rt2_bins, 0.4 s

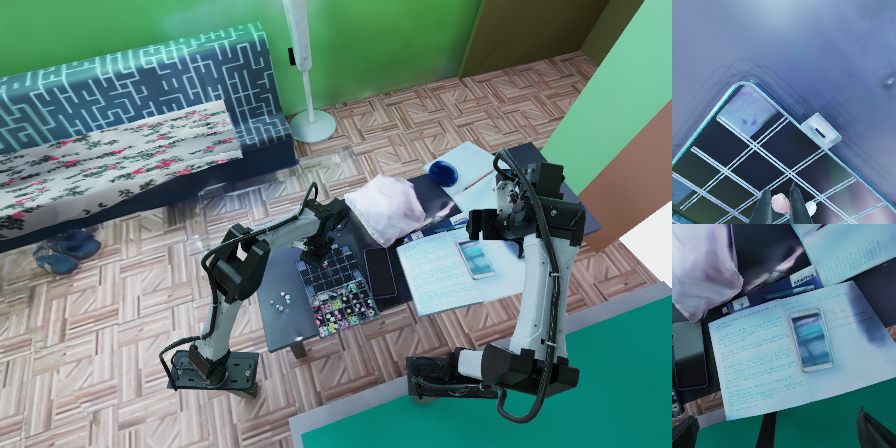R 277 -349 310, 47 1 -88, 2 -100 0, 92. L 314 58 25, -6 4 -100, 91 -41 -7, 9. Camera -142 -20 993, 52 2 -85, 3 -100 -1

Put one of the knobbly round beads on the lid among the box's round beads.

0 128 128 128 128 128 128 0 98 99 136 128 127 100 238
